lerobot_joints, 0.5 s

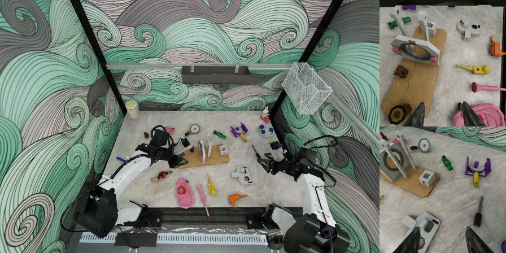R joints -29 57 37 -38 -49 -47, 258 -299 161, 68 50 -54, 57 -82 -4, 57. L joints -22 74 50 -33 36 33, 252 97 159, 20 -71 -68, -93 -36 10, 50. Camera -132 66 861, 65 1 -76, 1 -100 0
{"right_j1.pos": -29.2, "right_j2.pos": 56.5, "right_j3.pos": 37.3, "right_j4.pos": -38.0, "right_j5.pos": -49.5, "right_j6.pos": -46.6, "right_grip.pos": 60, "left_j1.pos": -21.9, "left_j2.pos": 73.6, "left_j3.pos": 50.5, "left_j4.pos": -33.3, "left_j5.pos": 35.6, "left_j6.pos": 33.4, "left_grip.pos": 52}

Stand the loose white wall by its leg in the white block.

{"right_j1.pos": -33.6, "right_j2.pos": 53.5, "right_j3.pos": 37.1, "right_j4.pos": -45.7, "right_j5.pos": -62.2, "right_j6.pos": -58.2, "right_grip.pos": 61, "left_j1.pos": -35.4, "left_j2.pos": 81.5, "left_j3.pos": 55.6, "left_j4.pos": -26.5, "left_j5.pos": 27.5, "left_j6.pos": 26.5, "left_grip.pos": 51}
